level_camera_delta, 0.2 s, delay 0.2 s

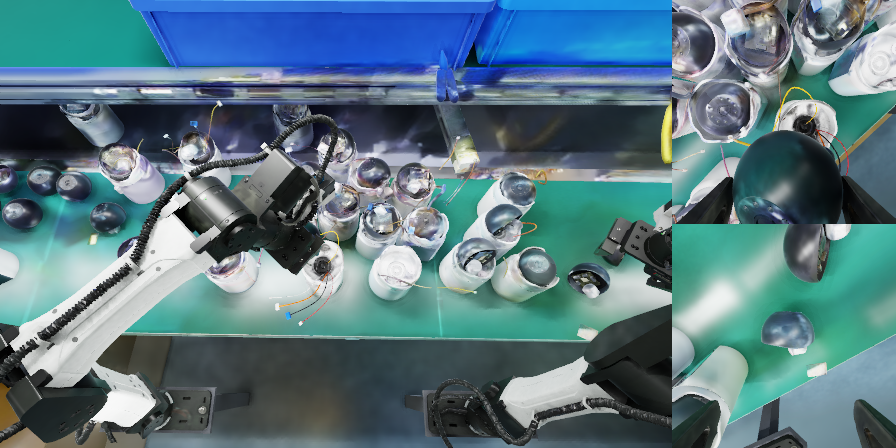R 525 667 204, 4 100 5, 81 0 -59, 93. L -65 609 235, 27 93 24, 71 -3 -70, 72. Camera 825, 0 92 39, 100 0 0

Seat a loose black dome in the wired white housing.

R500500500500500500501 L530513492505508499496
